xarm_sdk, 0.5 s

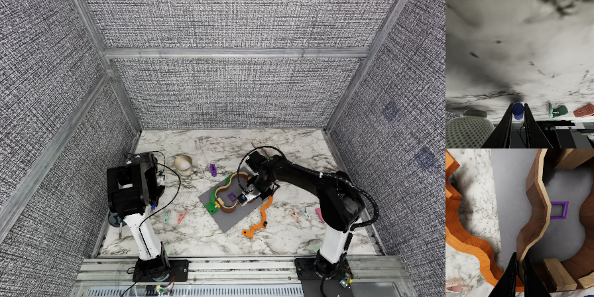R 275 -69 59, -3 19 -98, 81 58 9, 9. L 264 385 21, -34 5 -94, -14 -99 0, 16. Camera -127 75 880, 64 -1 -77, -1 -100 0
right.set_servo_cartesian([275.3, -69.0, 58.6, 175.0, -9.9, 126.7])
right.set_gripper_position(82)
left.set_servo_cartesian([264.0, 385.1, 21.0, 179.9, 20.2, -8.3])
left.set_gripper_position(151)

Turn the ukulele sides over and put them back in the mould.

right.set_servo_cartesian([250.0, -88.0, 58.7, 180.0, -9.9, 125.9])
right.set_gripper_position(72)
left.set_servo_cartesian([263.8, 385.1, 21.1, 179.9, 20.3, -8.3])
left.set_gripper_position(0)
